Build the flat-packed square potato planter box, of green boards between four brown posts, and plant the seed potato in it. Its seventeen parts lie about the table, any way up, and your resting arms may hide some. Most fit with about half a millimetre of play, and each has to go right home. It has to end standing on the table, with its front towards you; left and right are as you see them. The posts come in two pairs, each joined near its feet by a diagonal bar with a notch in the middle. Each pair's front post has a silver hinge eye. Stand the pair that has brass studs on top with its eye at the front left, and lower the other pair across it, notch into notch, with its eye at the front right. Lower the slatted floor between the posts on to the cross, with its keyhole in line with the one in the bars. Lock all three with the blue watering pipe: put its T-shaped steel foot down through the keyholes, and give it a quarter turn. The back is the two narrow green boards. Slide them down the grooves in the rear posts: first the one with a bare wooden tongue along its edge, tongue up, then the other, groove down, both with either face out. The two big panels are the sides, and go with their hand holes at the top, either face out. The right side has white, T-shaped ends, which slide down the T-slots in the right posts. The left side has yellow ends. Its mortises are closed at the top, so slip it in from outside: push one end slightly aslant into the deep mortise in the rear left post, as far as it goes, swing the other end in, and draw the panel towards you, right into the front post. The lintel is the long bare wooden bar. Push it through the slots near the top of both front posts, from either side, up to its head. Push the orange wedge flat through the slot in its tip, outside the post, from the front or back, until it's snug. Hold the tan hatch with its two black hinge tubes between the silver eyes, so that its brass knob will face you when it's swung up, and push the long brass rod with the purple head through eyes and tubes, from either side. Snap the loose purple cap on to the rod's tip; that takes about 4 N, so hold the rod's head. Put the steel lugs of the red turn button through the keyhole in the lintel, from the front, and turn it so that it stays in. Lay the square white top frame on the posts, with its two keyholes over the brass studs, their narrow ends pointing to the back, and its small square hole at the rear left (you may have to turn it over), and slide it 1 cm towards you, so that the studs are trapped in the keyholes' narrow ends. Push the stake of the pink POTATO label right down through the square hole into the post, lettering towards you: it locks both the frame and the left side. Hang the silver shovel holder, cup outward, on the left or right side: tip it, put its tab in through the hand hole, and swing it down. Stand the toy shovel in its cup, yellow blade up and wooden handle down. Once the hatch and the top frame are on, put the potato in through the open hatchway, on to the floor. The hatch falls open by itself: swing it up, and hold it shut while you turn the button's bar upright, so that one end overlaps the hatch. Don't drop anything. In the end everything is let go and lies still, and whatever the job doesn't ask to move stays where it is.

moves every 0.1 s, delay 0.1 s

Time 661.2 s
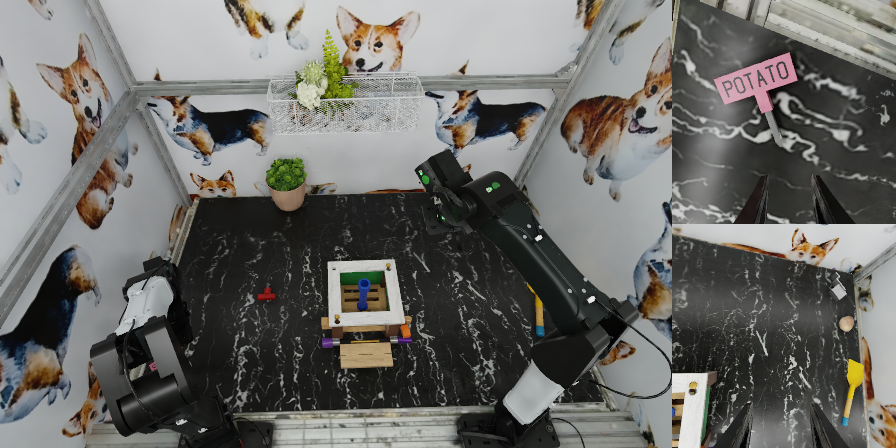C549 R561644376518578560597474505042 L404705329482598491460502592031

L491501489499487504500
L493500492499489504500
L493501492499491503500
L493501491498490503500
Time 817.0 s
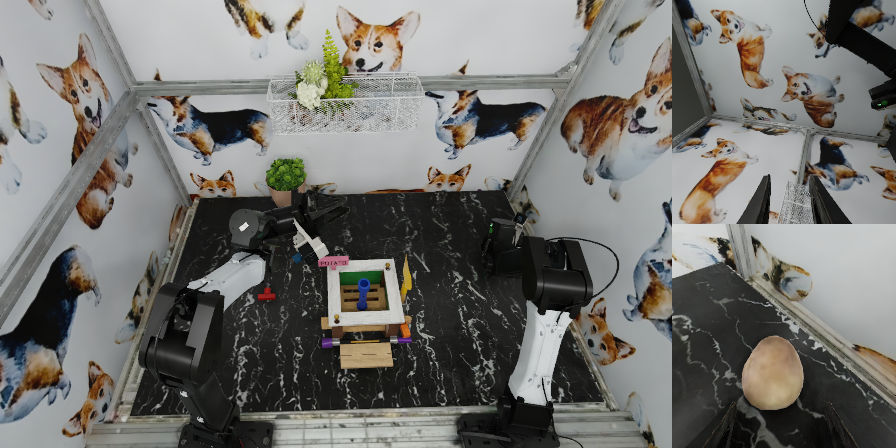C549 R633717414556550566577498436066 L505626369596475508525597501029

R503499514
R503500515
R502500513
R501498511
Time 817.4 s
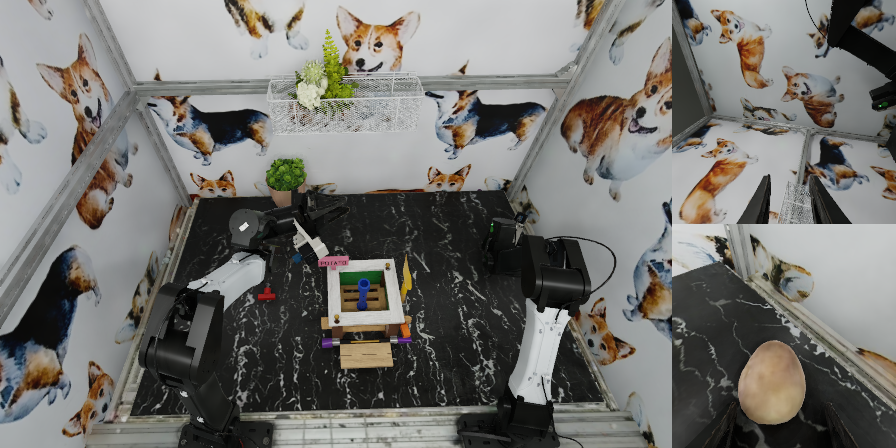C549 R634718416556550566577498436066 L505626369596475508525597501029

R499496509
R499495509
R498495509
R498495509
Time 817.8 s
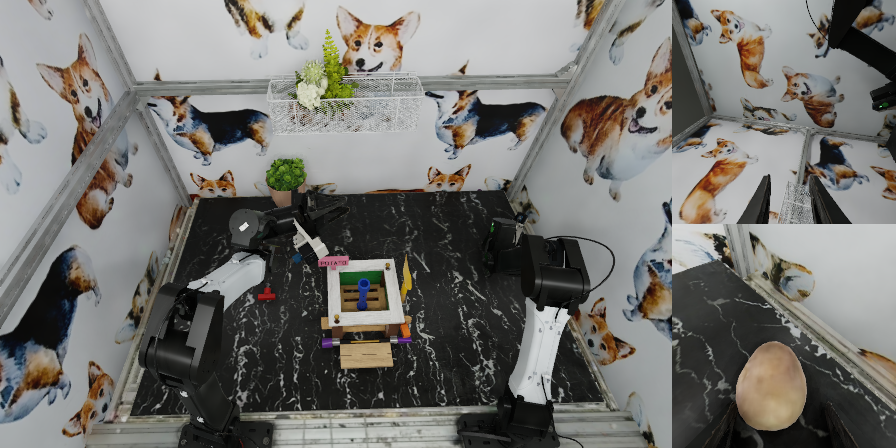C549 R635719417556550566577498437066 L505626369596475508525597501029

R499496507
R499499503
R499502500
R499502499
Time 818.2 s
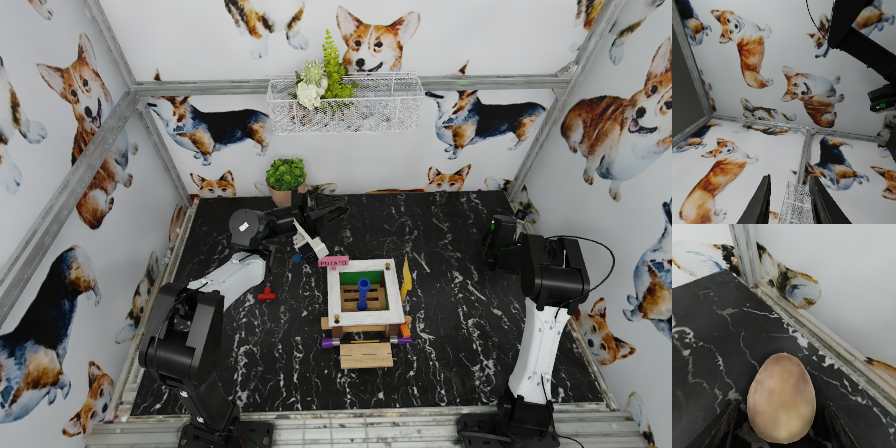C549 R634717419555549568578500438066 L505626369596475508525597501029

hold
hold
hold
R500501499499500500460
R500501499499500500460
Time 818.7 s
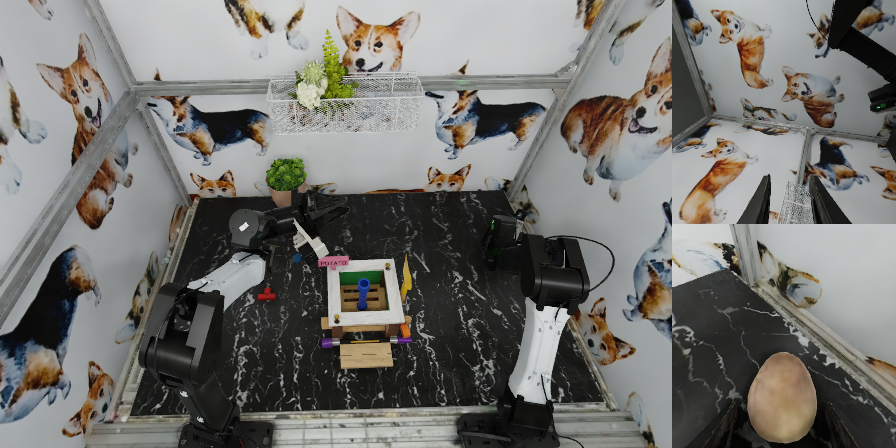C549 R634717419554549568578500438058 L505626369596475508525597501029

R500495499499500500460
R500489499499500500460
R500478499499500500460
R500467498500500500460
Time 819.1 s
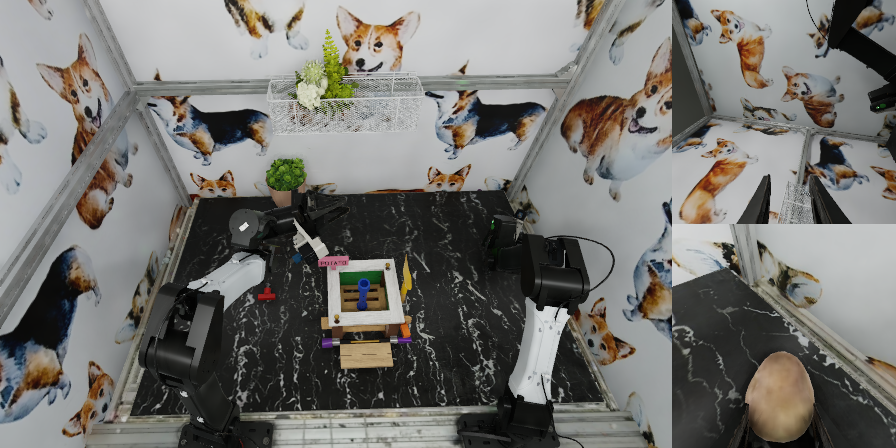C549 R634717419554549568578499438044 L505626369596475508525597501029

R500467498
R500469500
R501472503504500499490
R501474504505500499490
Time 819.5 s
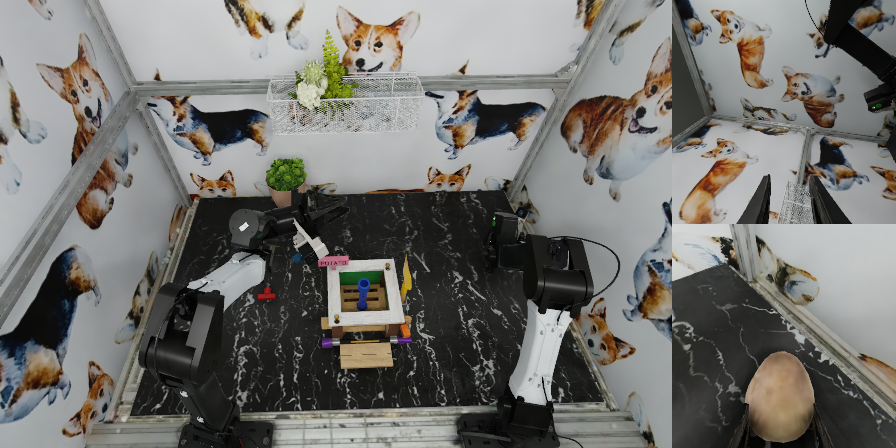C549 R634716417554553565578497438044 L505626369596475508525597501029

R501473505506500499490
R502471506506500499490
R502473506506500499490
R502479505505500499490
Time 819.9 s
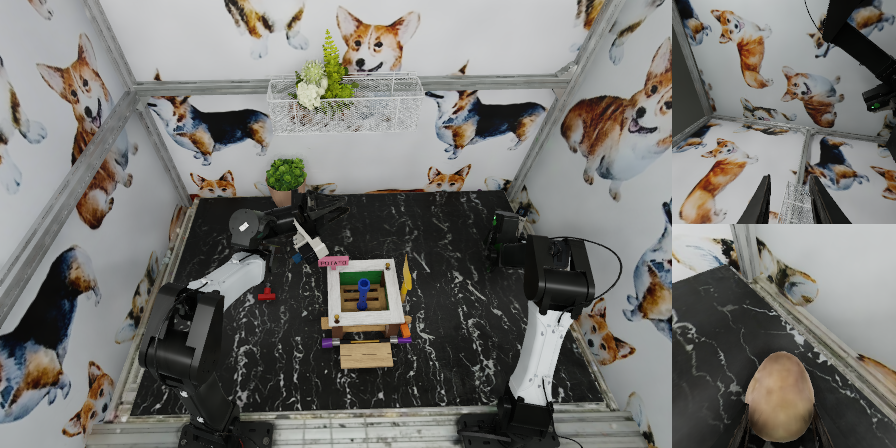C549 R634713417554552566579497438044 L505626369596475508525597501029

R501490503503500499490
hold
R500503500
R500502500
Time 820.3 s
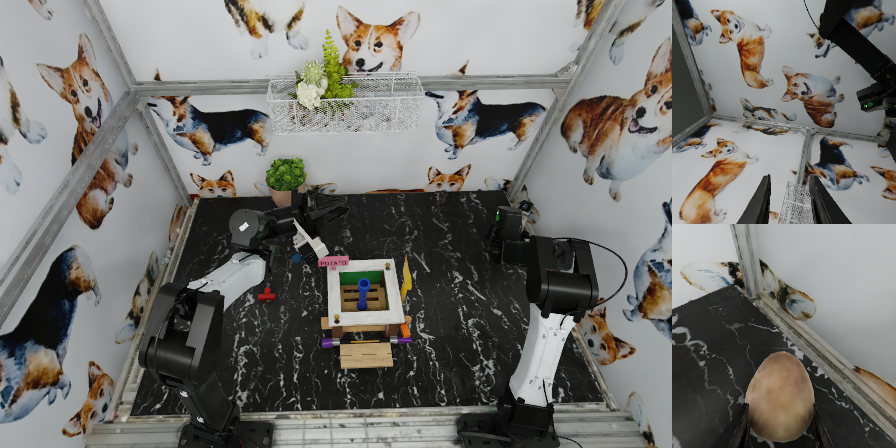C549 R634708419554550568578499438044 L505626369596475508525597501029

R500503500
R500503500
R500503500
R500504499
R499504499
R499505498
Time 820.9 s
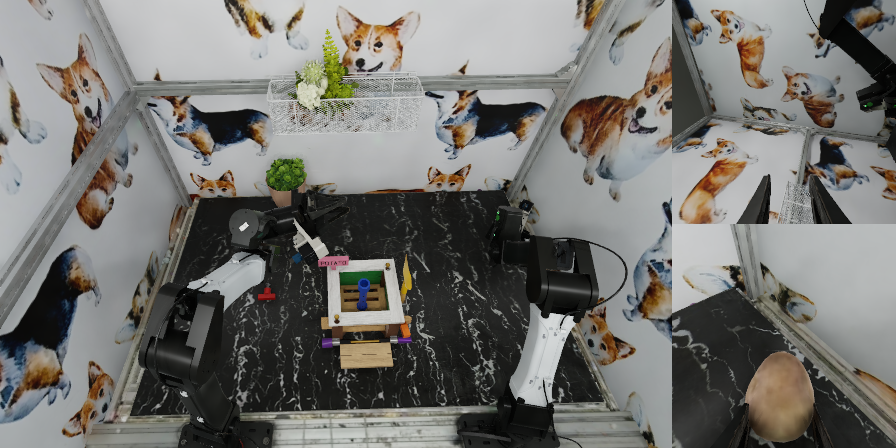C549 R634708419554549568579499438044 L505626369596475508525597501029

R500505498
R500505498
R489497490501495499490 L500501490495497503514
R479489482504489497490 L499502481490495506514
R477485480505487497490 L498500477489494507508
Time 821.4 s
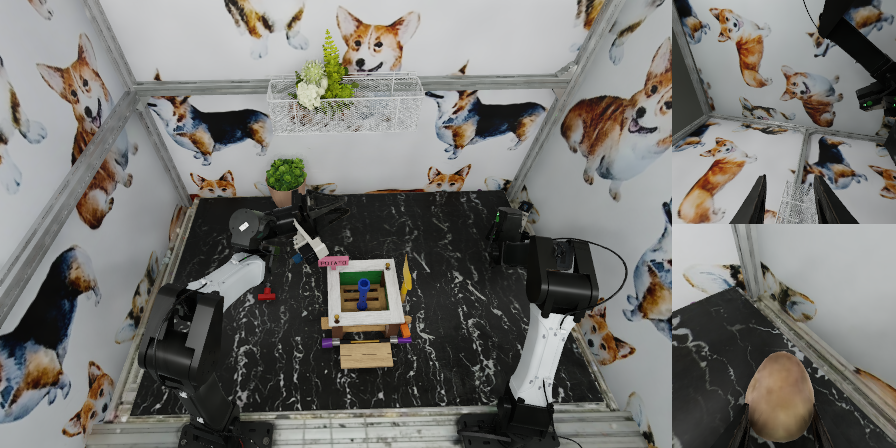C549 R633710417553549569579499439044 L505627368597476510524597498038

R475466484510483496490 L498499473489492508508
R472454488515481495490 L498509475485491510508
R474458490514482495490 L500519481484492510500
R474462487513481495490 L499524480482492511508
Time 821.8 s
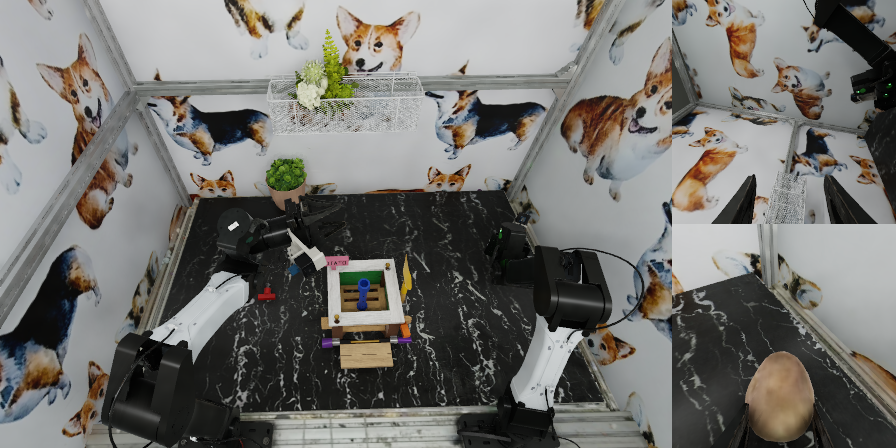C549 R627707407544546577587498451044 L503624359597484520518598490050

R472464484513480494490 L498528478481491512508
R475469484511483495490 L499527479483493511500
R474467483512481495490 L498527475483493511505
R473464482514480494490 L497530475482492512505
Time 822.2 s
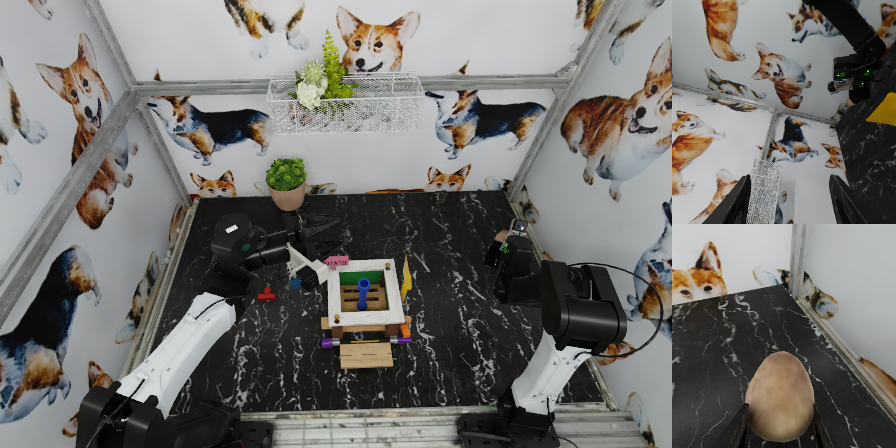C549 R620701401532538587594498466044 L502628353595497529511597476058

R476470482512482495490 L497529477484493511500
R473469480512481495490 L496530474484493511505
R471468479513480494490 L495532473483492512505
R474472480511482495490 L497530475484493510500
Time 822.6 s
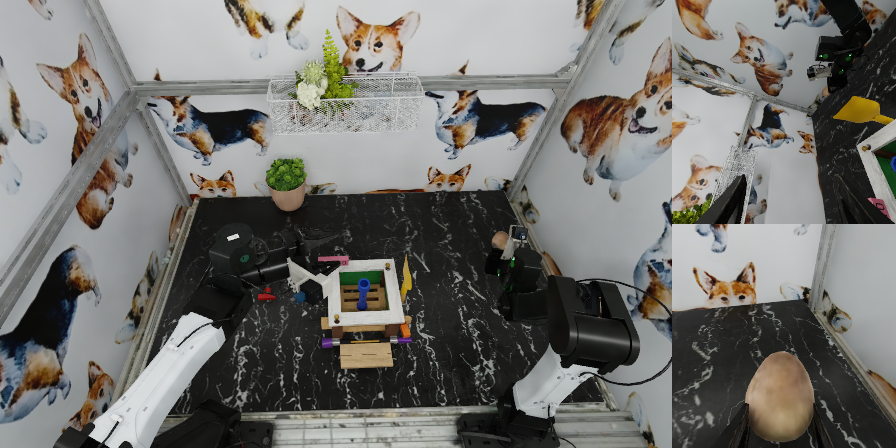C549 R614695393519530594598497481044 L501634346592511537505593462065

R472471479511481495490 L496531473484493511500
R470471477512479494490 L494534472483492511500
R473476478510481495490 L494532476485493510500
R471477476510480495490 L493534474484492510500
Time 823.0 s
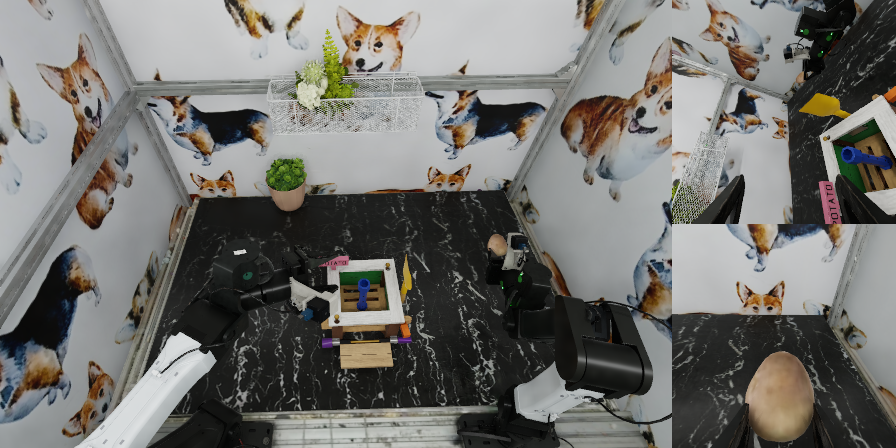C549 R608689386504521598600494497044 L500641338587526541499586449066

R468477474510479495490 L493536473483490510500
R471481476509481495490 L495532475484492509500
R470481476509481495490 L493534476485491508500
R470483476509481495490 L492536478485490508500
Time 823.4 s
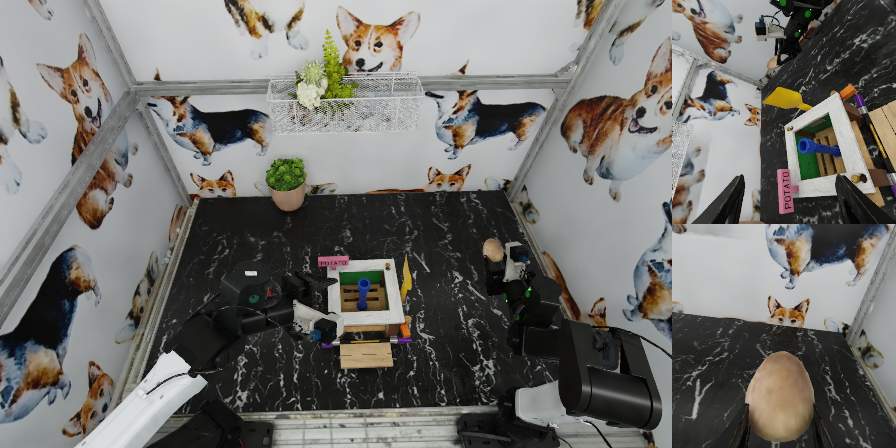C549 R601684378489513599599489512044 L499650329581541542494577437066

R471485474508481495490 L492537478485491508500
R467484471509480495490 L494524484490494505500
R464483469509478494490 L495511493494495502500
R468487473507481495490 L498503497498497500500
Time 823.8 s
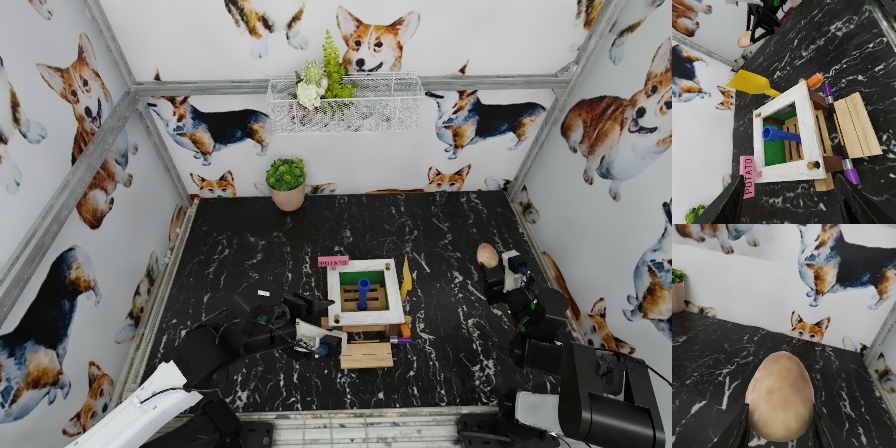C549 R594679371474505596595484527044 L497660324574553542493568427066

R468489473507480495490 L501500497
R466493471505479496490 L502498497
R470498474503482497490 L503497496500502497500
R467495472505481496490 L503497496500502498500
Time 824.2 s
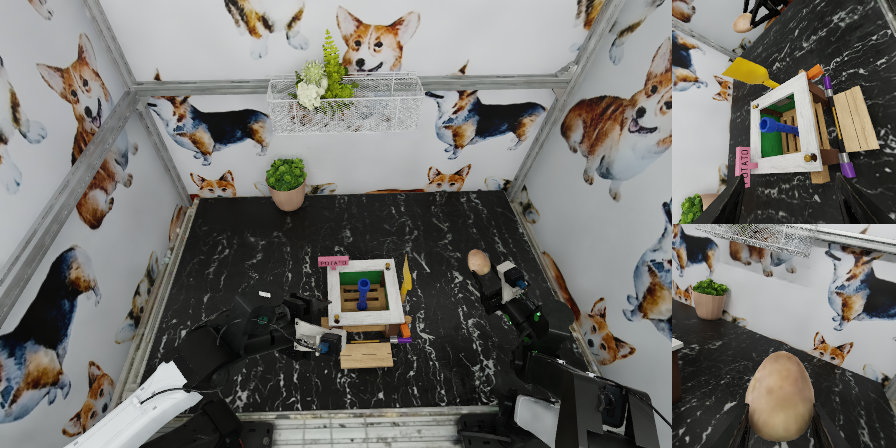C549 R585674363457498590588475541044 L496661324571555544495567426066

R465497472504480496490 L503497497500502498500
R469500475502482496490 L503497498500502498500
R465496474504481496490 L503497498
R463496474503480496490 L502498499
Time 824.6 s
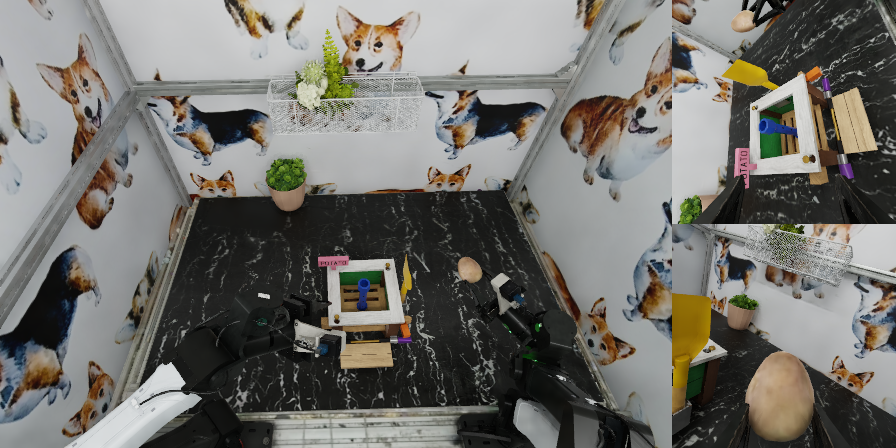C549 R577670355443492582579466552044 L496661323572554543495566425066

R469501478501483497490 L502498500
R468502478501483497490 L501498500
R466504478500483497490
R469506480499484497490
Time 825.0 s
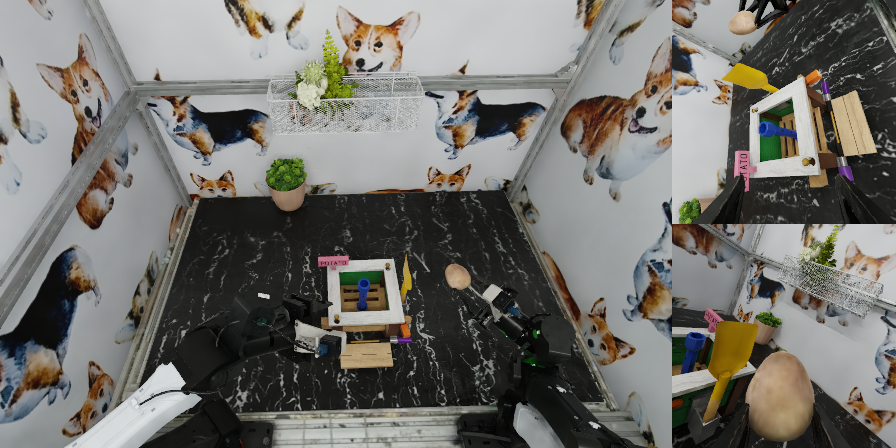C549 R567666348429488569567457561044 L497660323573553543495566425066

R467507479500484496490
R466510480499485496490
R466512481498485496490
R466510483499486496490
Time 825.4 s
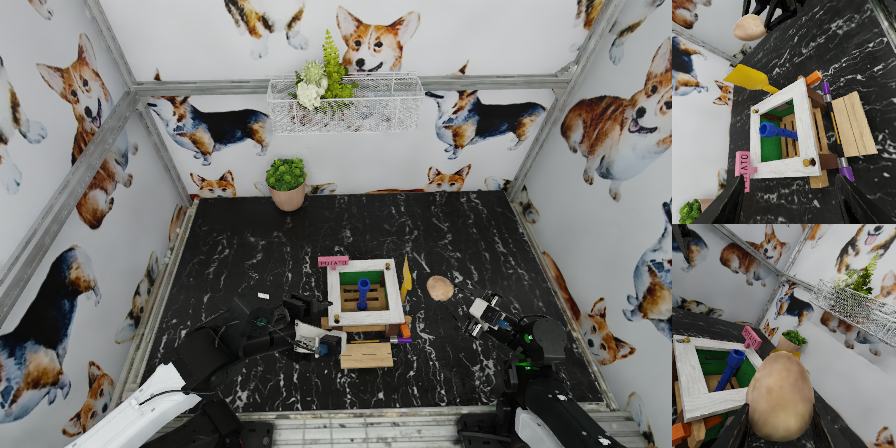C549 R556664341417487554552450569044 L497660323573553543495567426066

R465509486501487496490
R466506488502488496490
R465503492503489496490
R463497495506490496490
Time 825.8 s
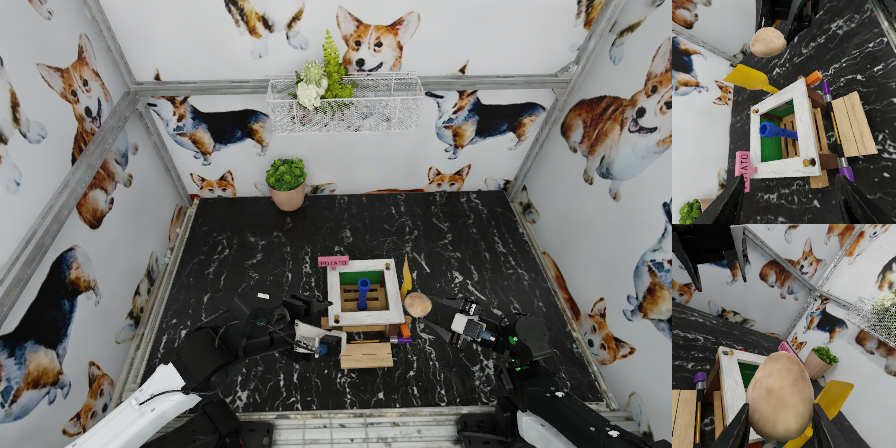C549 R544667334408490537536447576044 L497660323573553543495567426066

R461492495508490497490
R460493497509490497490
R459494499510490498490
R459494499510490498490
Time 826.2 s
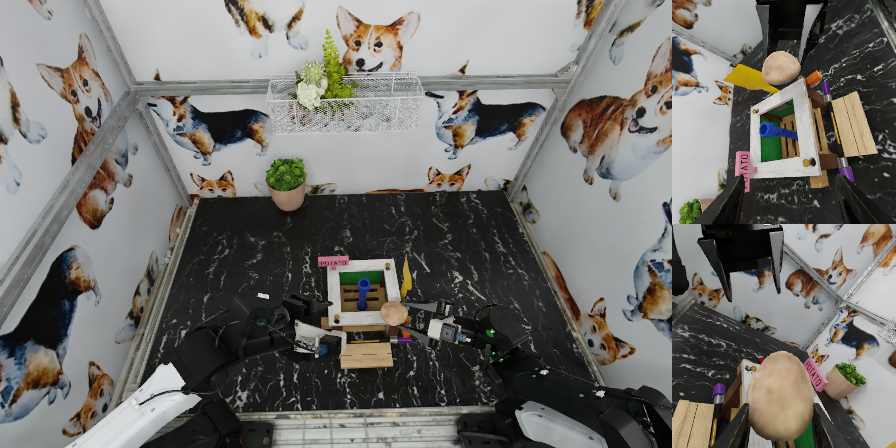C549 R531669331403494523522443579044 L497660323573553543495567426066

R469492500509493500490
R474491501508495500490
R478493502506496500490
R477496502505496500490
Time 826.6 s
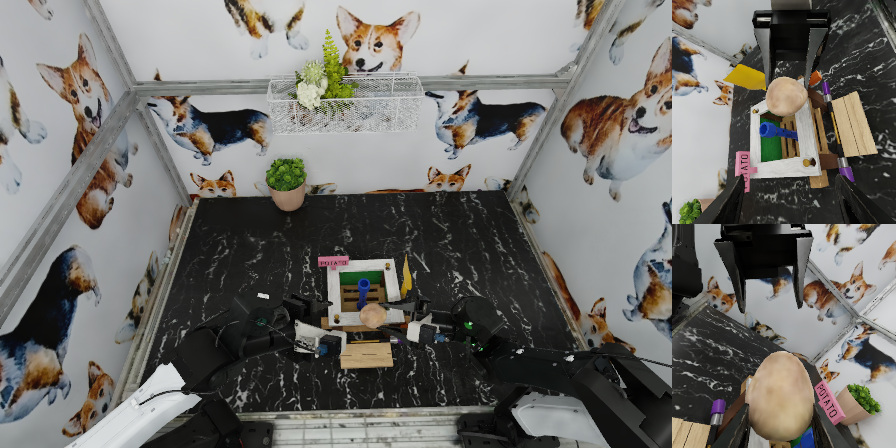C549 R521669330401495513513437577044 L497660323573553543495567426066

R479498502504496500490
R483498502503497500490
R485496502503497500490
R487495502502497500490
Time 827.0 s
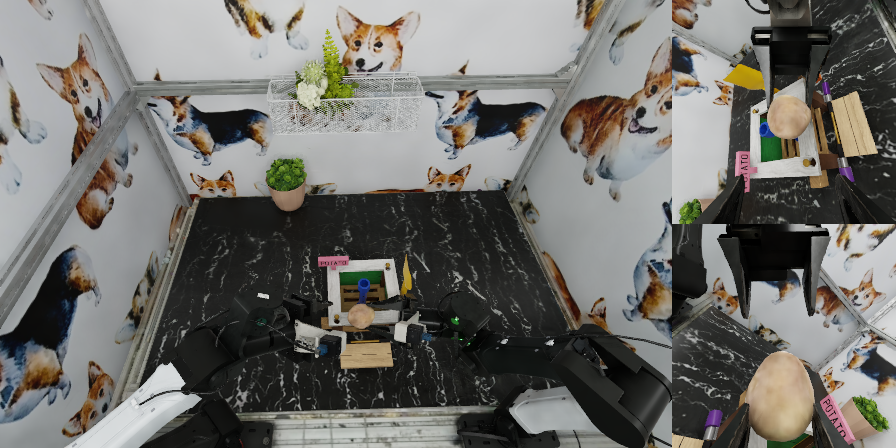C549 R515669330400496508509434575044 L497660323573553543495567426066

R487497501502497500490
R488500501501497499490
R487500500501497499490
R490499500
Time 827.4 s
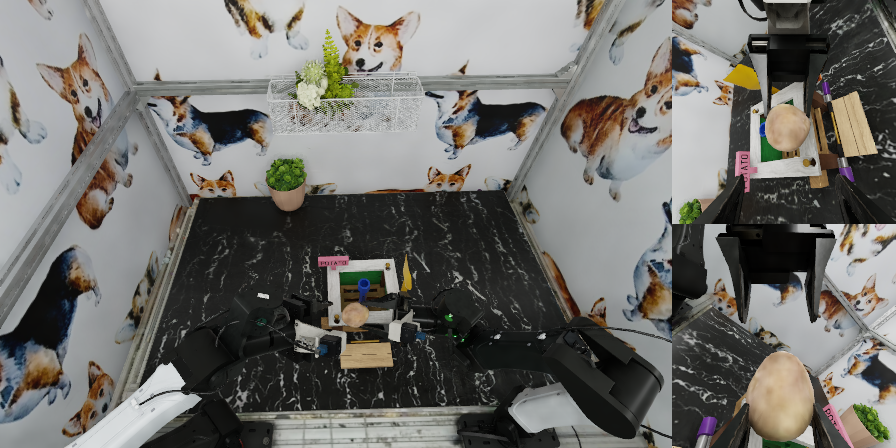C549 R512669331400495506508433574044 L497660323573553543495567426066

R493499500
R495500500
R496500500
R496500500
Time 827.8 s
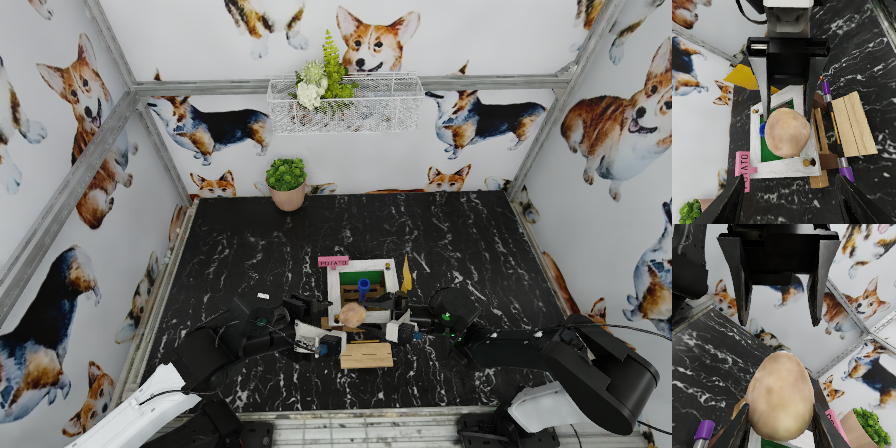C549 R511669331400495505507432573044 L497660323573553543495567426066

R496500500
R496500501
R498501501
R499502501
R500503500
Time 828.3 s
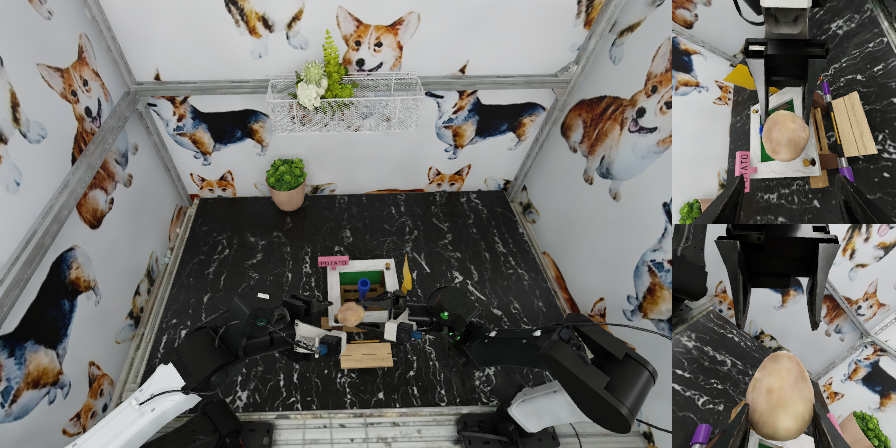C549 R510668331400495504507431572044 L497660323573553543495567426066

R500503500
hold
hold
hold
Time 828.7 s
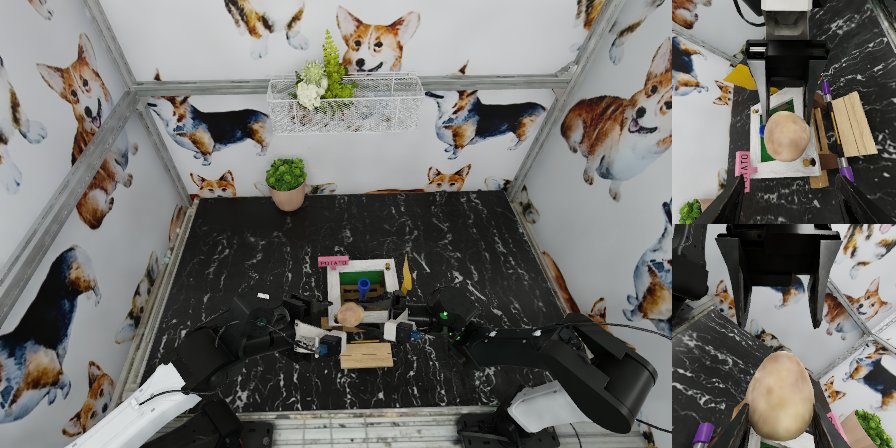C549 R510668331400496504506432573044 L497660323573553543495567426066

hold
hold
L506506507501502500500
L511510513
L512509512501503499500
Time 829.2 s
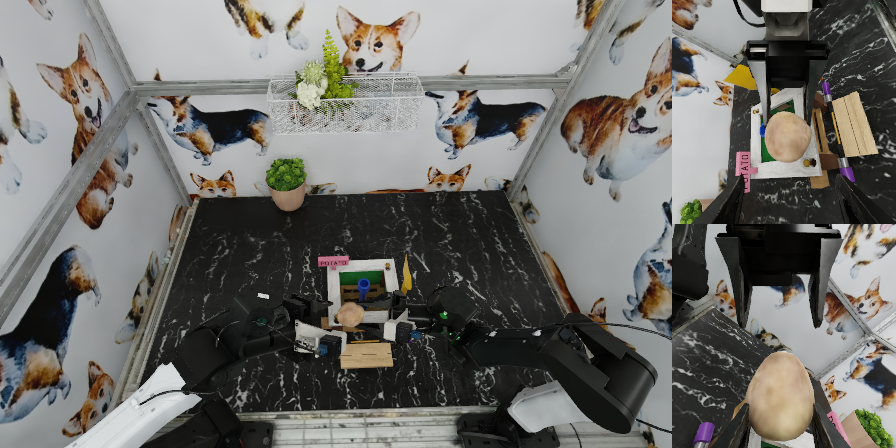C549 R510669331400496504506432573044 L497660323574553543495567426066

L514509511
L515505508501503498500
L512502505502502498500
L512501505502502498500
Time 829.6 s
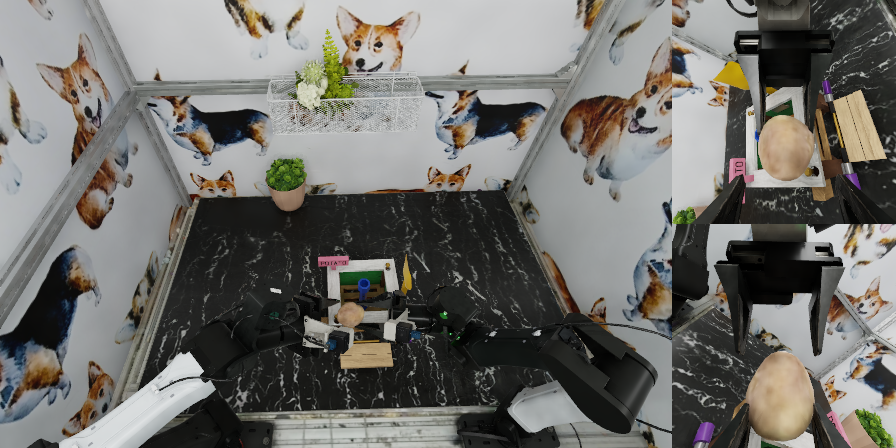C549 R510669331400496504506432573044 L500664327573554541493566425066

L511502504
L511503505
L510504505
L509504505
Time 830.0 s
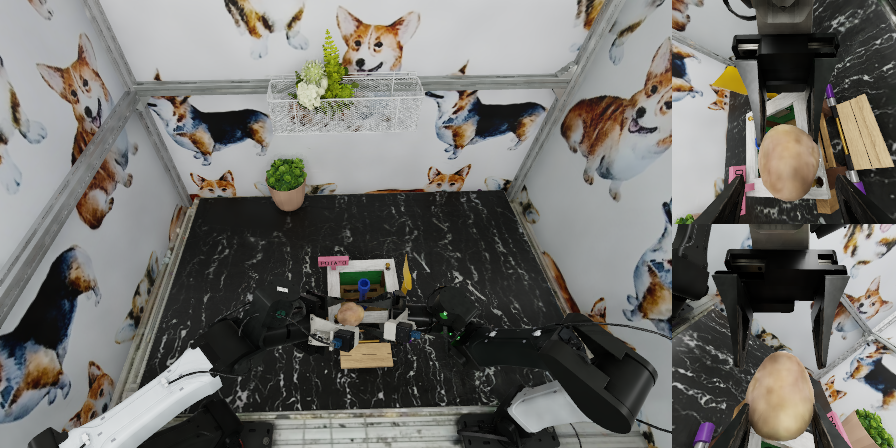C549 R510669331400496504506432573044 L503666328574554541492567426066

L509504506
L508503505
L506502504
L504501503
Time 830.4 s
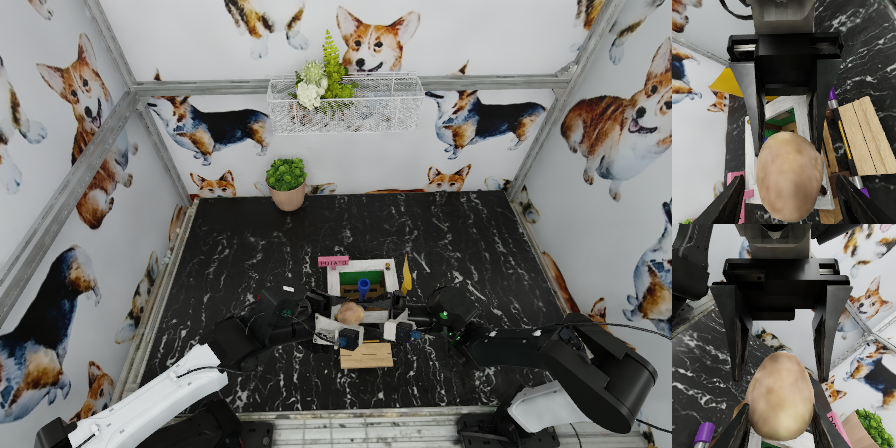C549 R510669331400496504506432573044 L505667329574553540492567426066

L503500502
L502501502
L502502501
hold
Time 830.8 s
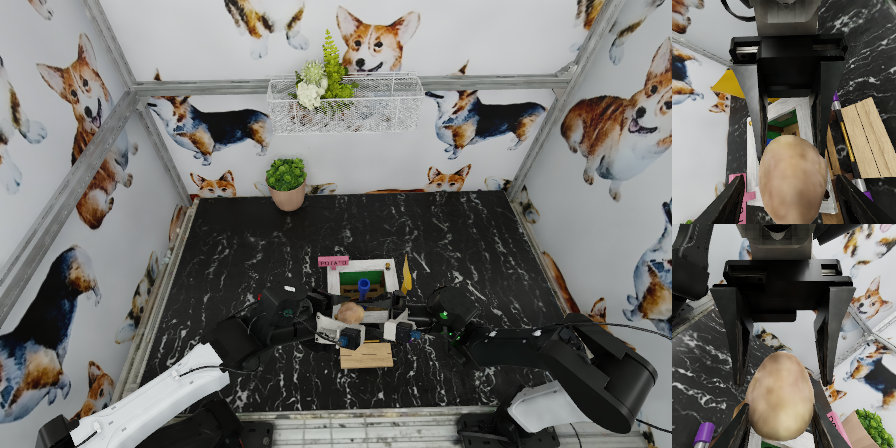C549 R510669331400496504506432573044 L506667329574553541492568427066

hold
hold
L500499500500500500460
L500500500500500500460
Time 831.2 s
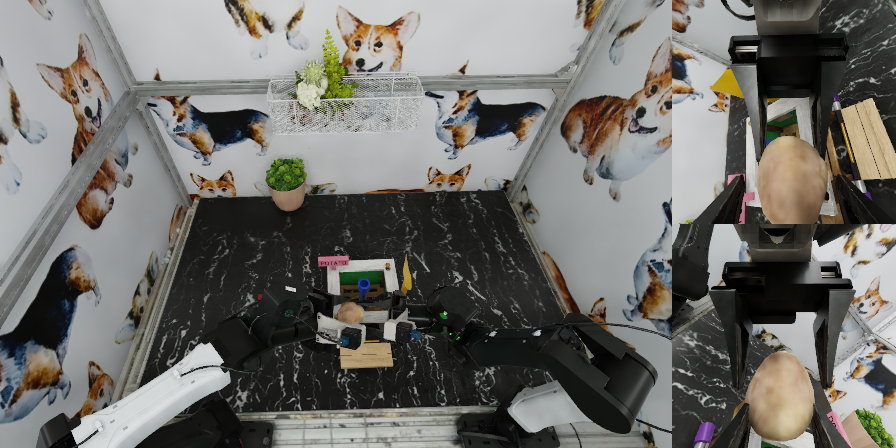C549 R510669331400496505506432573044 L506667330574553541493567426058

L500500500500500500460
L500499500500500500460
L500499500500500500460
hold
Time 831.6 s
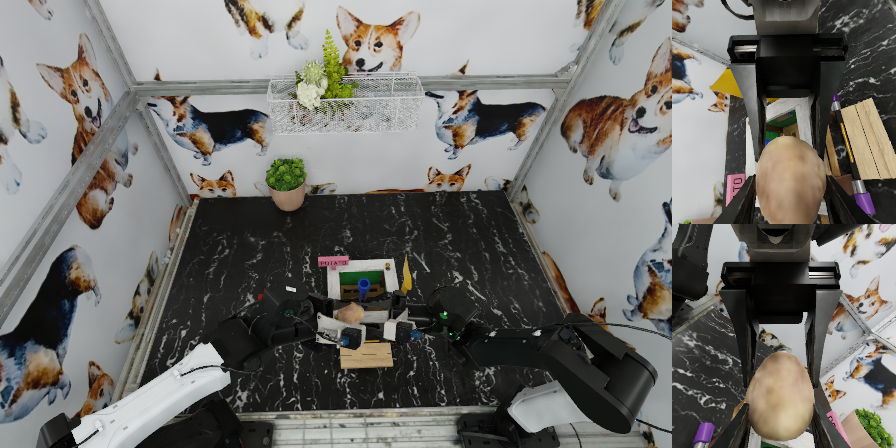C549 R510668331400496505506432573044 L506667330574553541493567426048

hold
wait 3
R500501499500500500519
R500501499499499500519
R508501499499500500517
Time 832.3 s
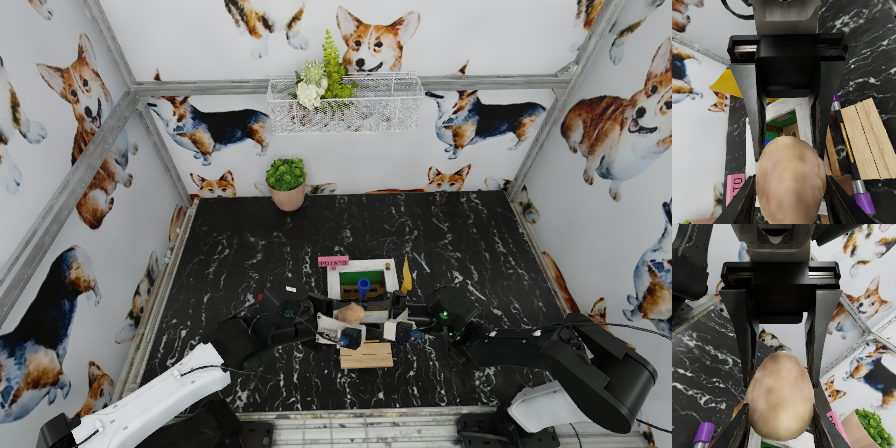C549 R510668331400496505506432573052 L506667330574553541493567426048

R516502500
R516502500
R517497500
R514495497
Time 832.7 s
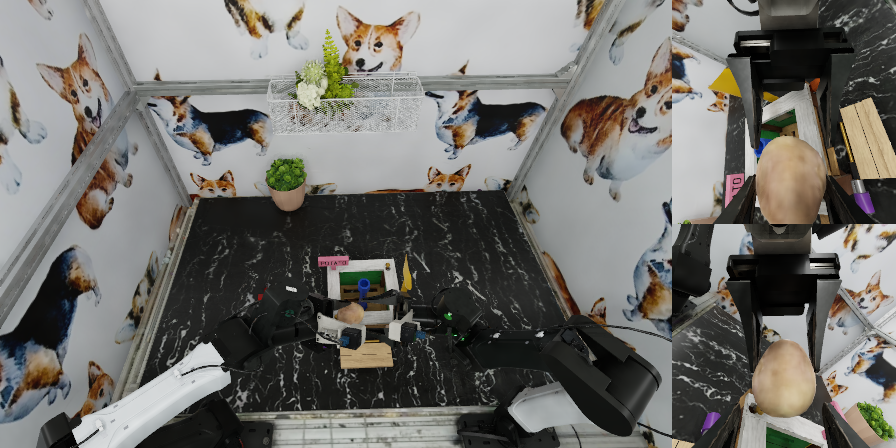C549 R513670331400497505506434575061 L506667330574553541493567426048

R515496497
R514497498
R513497498
R512497498
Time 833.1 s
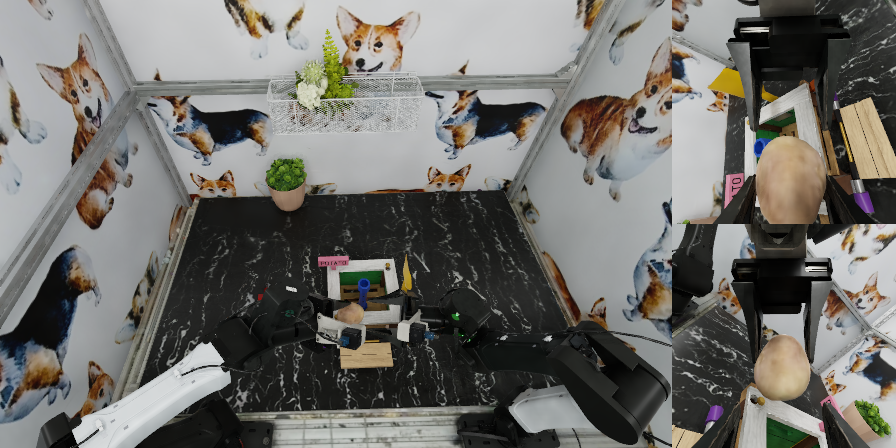C549 R517670331400496505506433574061 L506668330574553541493567426048

R512497497
R511497498
R508497498
R505497498
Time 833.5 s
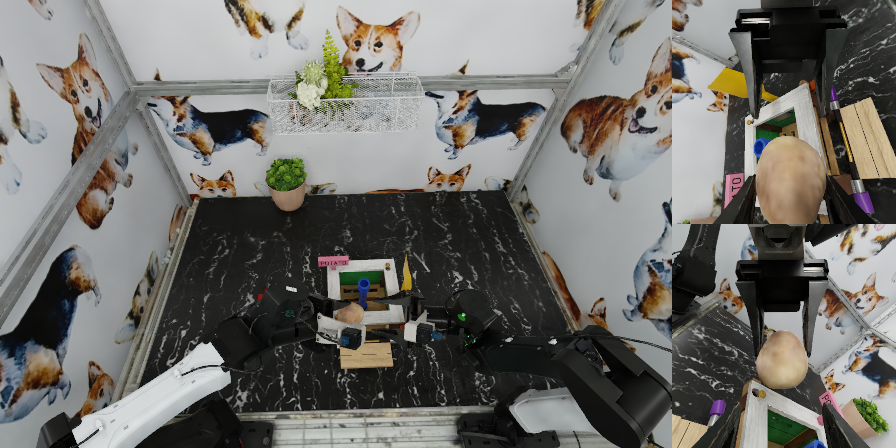C549 R520670331400496505506433574061 L506668330574553541493567426048

R503497498
R503497499
R503497500
R503497500
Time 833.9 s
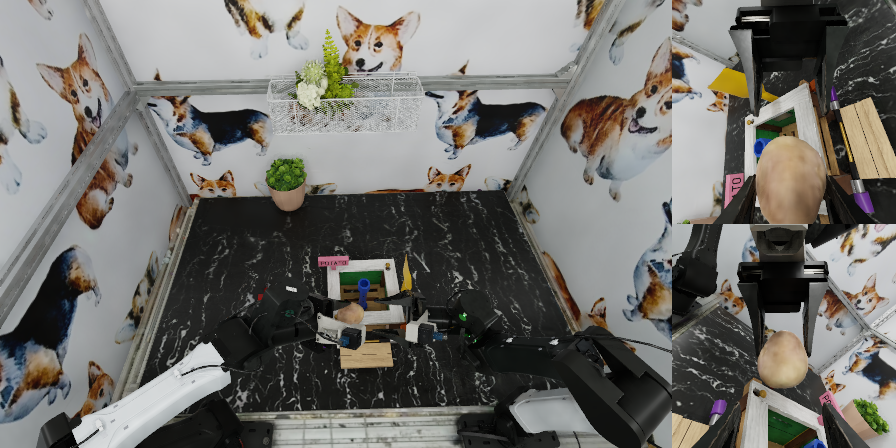C549 R520670330400496504506433574061 L506668330574553541493567426048

R502498500
hold
hold
hold
